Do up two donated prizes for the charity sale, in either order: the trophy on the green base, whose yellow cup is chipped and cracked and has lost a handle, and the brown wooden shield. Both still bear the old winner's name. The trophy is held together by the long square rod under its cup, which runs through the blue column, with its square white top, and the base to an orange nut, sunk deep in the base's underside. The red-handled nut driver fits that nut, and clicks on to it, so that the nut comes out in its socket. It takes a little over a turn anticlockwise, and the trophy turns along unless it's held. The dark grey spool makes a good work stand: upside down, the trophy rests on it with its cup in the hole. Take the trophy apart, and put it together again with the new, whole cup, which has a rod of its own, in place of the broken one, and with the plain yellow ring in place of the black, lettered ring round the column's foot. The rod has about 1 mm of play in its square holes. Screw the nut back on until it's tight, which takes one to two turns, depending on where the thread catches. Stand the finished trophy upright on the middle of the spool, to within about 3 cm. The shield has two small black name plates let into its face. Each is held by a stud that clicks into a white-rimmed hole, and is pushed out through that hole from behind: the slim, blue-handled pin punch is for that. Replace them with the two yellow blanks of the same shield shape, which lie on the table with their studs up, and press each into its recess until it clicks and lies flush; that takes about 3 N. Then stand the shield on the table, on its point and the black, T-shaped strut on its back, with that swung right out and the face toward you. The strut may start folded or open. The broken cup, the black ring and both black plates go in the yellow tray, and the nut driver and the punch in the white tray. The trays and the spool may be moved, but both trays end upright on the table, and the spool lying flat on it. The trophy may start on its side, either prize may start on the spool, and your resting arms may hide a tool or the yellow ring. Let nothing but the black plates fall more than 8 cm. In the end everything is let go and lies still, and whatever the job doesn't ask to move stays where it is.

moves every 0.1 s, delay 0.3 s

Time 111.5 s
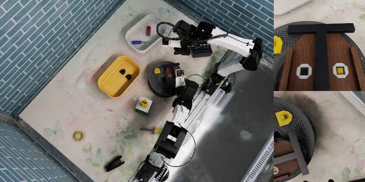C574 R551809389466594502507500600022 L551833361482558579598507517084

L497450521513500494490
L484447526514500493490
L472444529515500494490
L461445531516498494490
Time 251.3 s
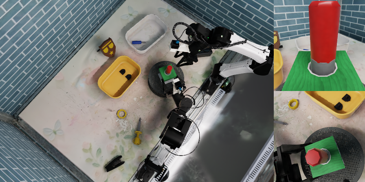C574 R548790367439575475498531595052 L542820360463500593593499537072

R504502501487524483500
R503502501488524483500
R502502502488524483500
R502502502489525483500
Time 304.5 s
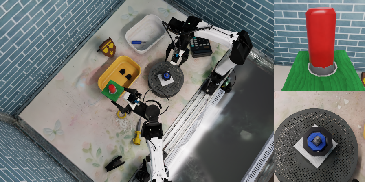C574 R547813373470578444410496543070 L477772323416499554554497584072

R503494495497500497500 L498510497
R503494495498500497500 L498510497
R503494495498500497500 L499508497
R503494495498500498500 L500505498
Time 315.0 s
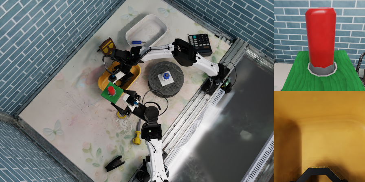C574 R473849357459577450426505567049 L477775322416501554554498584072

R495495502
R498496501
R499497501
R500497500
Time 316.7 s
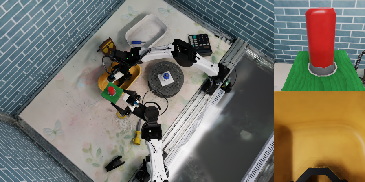C574 R471848358457576452427501568049 L477775322416501554554498584072

hold
hold
hold
hold
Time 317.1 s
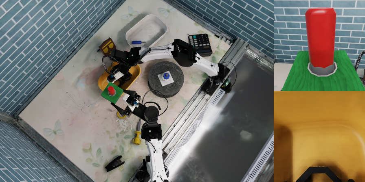C574 R471848358457576452427501568062 L477775322416501554554498584072

hold
R505492499500500497500
R509485499499500495500
R509471499500501495500
R507458500500501496500
R516445502502505495500
R526437504504508493500
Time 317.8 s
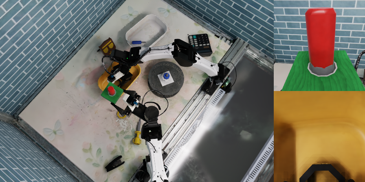C574 R473847357460578452427504568062 L477775322416501554554498584072

R543436504506511490500
R552440503507512489500
R556458502507511488495
R556475503506511487495
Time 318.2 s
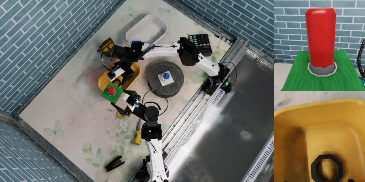C574 R477831359460581456432506573062 L477775322416501554554498584072

R552488504506510486500
R538498504505508488500
R537497504505507490500
R541494503505507491500
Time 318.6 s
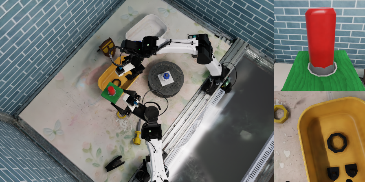C574 R490816359461585464439505579058 L477775322416501554554498584072

R549490504506508491500
R537489503505506494500
R537490503505506495500
R540495502505506494500
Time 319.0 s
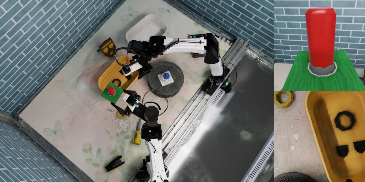C574 R503813360467590471446507584058 L477775322416501554554498584072

R547498502505506492500
R549495503505506492500
R549495504505506493500
R546499504505506493500
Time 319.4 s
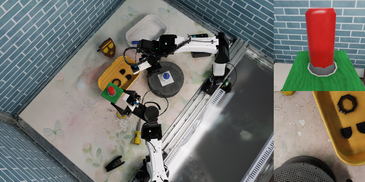C574 R514809360468592476451506587058 L477775322416501554554498584072

R544504504505506492500
R538506505505505492500
R534508505505505492500
R527507505504504493500
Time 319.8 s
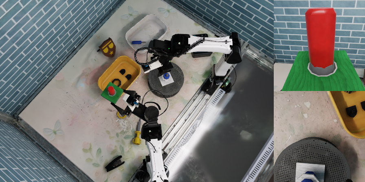C574 R527805361469593481456504589058 L477775322416501554554498584072

R523507504504504494500
R520507504504503495500
R519508503503503495500
R518507503503502495500
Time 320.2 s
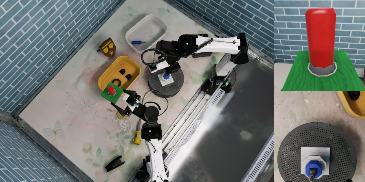C574 R535806361472595484459503591058 L477775322416501554554498584072

R516507503503502495500
R513507503503501495500
R514507503503501495500
R514507503502501496500
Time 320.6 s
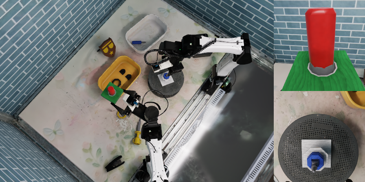C574 R539806362473595487462502592058 L477775322416501554554498584072

R514507502502501496500
R511506502502501496500
R508506502502501496500
R507507502502500496500
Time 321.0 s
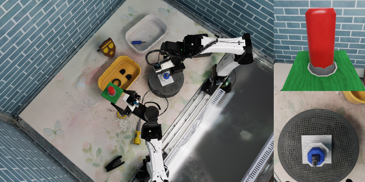C574 R541806362474596488463501593058 L477775322416501554554498584072

R506507501502500496500
R506507501502500496500
R506506501501500497500
R504504501
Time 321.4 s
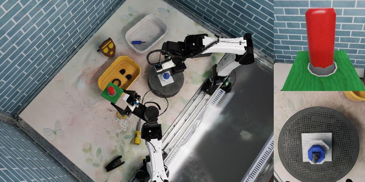C574 R542806363474596489463501593058 L477775322416501554554498584072

R502502501
hold
hold
hold
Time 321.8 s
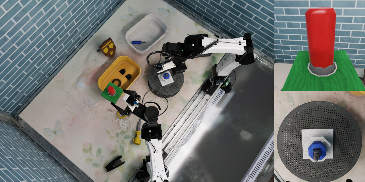C574 R543808363477597490463501593058 L477775322416501554554498584072

R497507500
R495515498500500502500
R493524497
R491526497
R489516497500500504500
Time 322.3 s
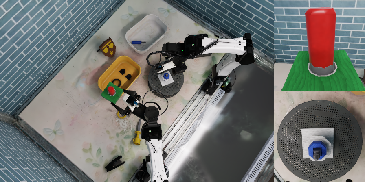C574 R544809363478597490463501593058 L477775322416501554554498584072

R488511497500501505500
R488510497500501504500
R490514497500500503500
R491514498
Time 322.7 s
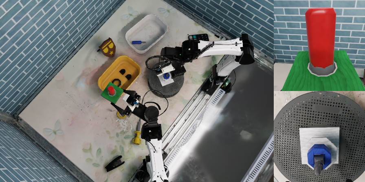C574 R544817362479597490463502593058 L477775322416501554554498584072

R491510498
R490509498
R491509497
R492512497
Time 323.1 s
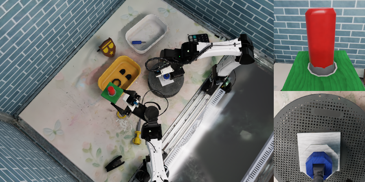C574 R543821362478597490464501593058 L477775322416501554554498584072

R493511498
R492510498
R492510498
R493509498
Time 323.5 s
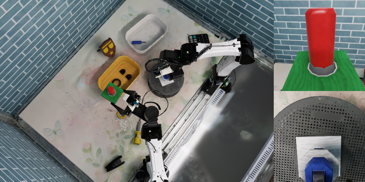C574 R542823361477597490463501593058 L477775322416501554554498584072

R494508498
R494506498
R495505498
R496505498
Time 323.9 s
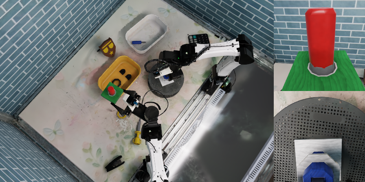C574 R542824361477597490464501593058 L477775322416501554554498584072

R496505499
R496504499500500500460
R497503499500500500460
R499501499500500500462
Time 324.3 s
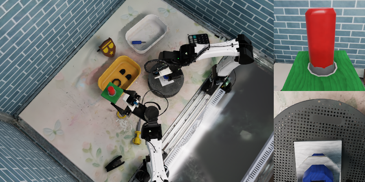C574 R541825361477597490463501593058 L477775322416501554554498584072

R499500500500500500470
R499500500500500500470
R499500499500500500470
hold
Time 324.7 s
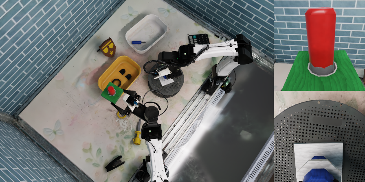C574 R540826361477597490463501593031 L477775322416501554554498584072

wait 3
R506491500500500497490
R512481500500500495490
R512467500500500494490
R510455500500500496490
R506451500
R507453500500500498490
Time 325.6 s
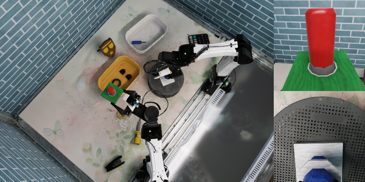C574 R542823361480597490464502593031 L477775322416501554554498584072

R506462501500500498490
R505469501500500499490
R505478501
R503484501500500499490
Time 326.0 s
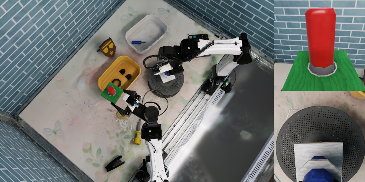C574 R540808361477597490464501593031 L477775322416501554554498584072

R504487501
R505488500
R503481502500498501490
R501475504501496503490
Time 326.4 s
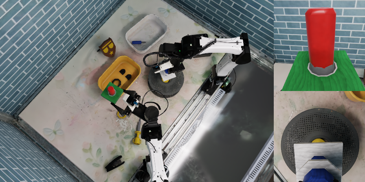C574 R540803361478597490464501593031 L477775322416501554554498584072

R495475518501495505490
R492479531502494506490
R493486532502494505490
R495496532502493503490
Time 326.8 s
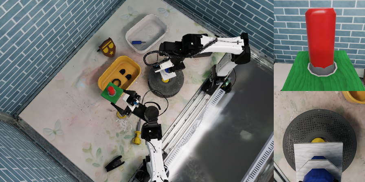C574 R540800361476597490462500593031 L477775322416501554554498584072

R496502532501493503490
R495506535501493504490
R495506529501495504490
R498512527500494503490
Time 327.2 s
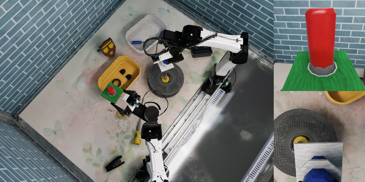C574 R537798374474596493461496592031 L477775322416501554554498584072

R500515528500495502490
R502519532500495501490
R501515527500496502490
R503516525500496502490
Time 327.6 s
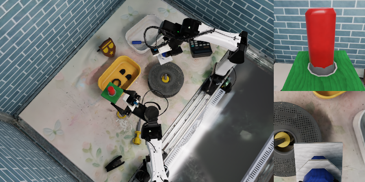C574 R537802383473596494460495592031 L477775322416501554554498584072

R506518525499496502490
R509522529499497502490
R507518524499497502490
R509519521498497501490
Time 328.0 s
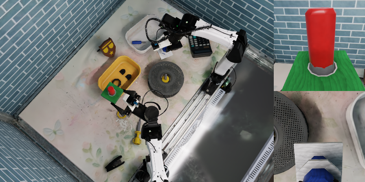C574 R539809394474596495460495592031 L477775322416501554554498584072

R511521520498497501490
R515526521497498500490
R512520516
R512521513498498501490
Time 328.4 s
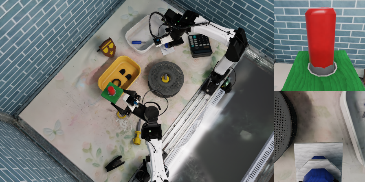C574 R543817403475597494462496592031 L477775322416501554554498584072

R513523512497499502490
R513520509497499502490
R511520508497499502490
R506519505498498502490
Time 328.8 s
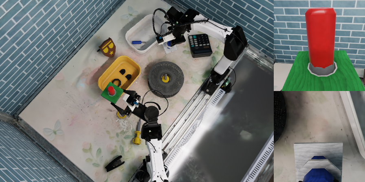C574 R548826408478597493463498593031 L477775322416501554554498584072

R503515501498498502490
R501514499498498502490
R500512499498499502490
R500510499498499502490
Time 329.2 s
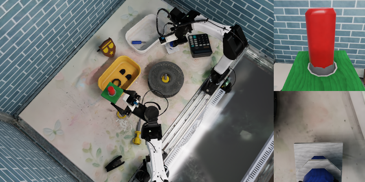C574 R552833411479597492464500593031 L477775322416501554554498584072

R501510498497499502490
R501509498497499502490
R501508498497499502490
R501508498497499501490
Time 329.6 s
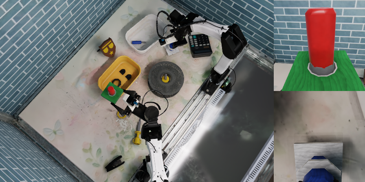C574 R552837411478597492464499593031 L477775322416501554554498584072

R500505498497499501490
R501505497497499501490
R502506496497499501490
R502506496497499501490
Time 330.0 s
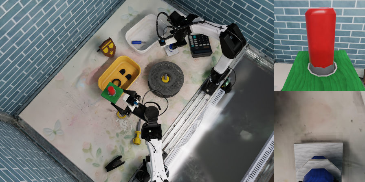C574 R552840411478597492464499593031 L477775322416501554554498584072

R502504496497499501490
R501501497497499501490
R501500497497499501490
R502499496497499501490
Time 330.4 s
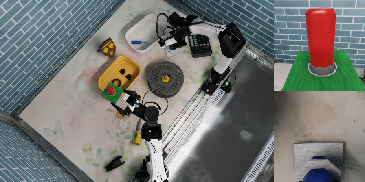C574 R552842411478597492464499593031 L477775322416501554554498584072

R502499496497499501490
R502499496
R502500497
R502499498
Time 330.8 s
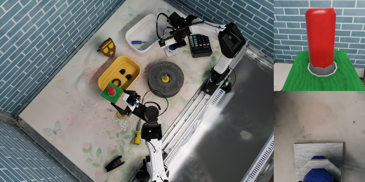C574 R552842411477597492464500593031 L477775322416501554554498584072

R502500498
R502500498
hold
hold
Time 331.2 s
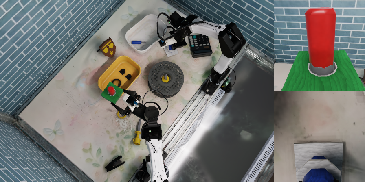C574 R552842411476597490463500593031 L477775322416501554554498584072

hold
hold
hold
R500499500500500500516
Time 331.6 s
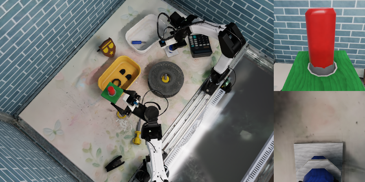C574 R552842411477597490463501593031 L477775322416501554554498584072

R500499500500500500516
R500499501501500500514
hold
hold
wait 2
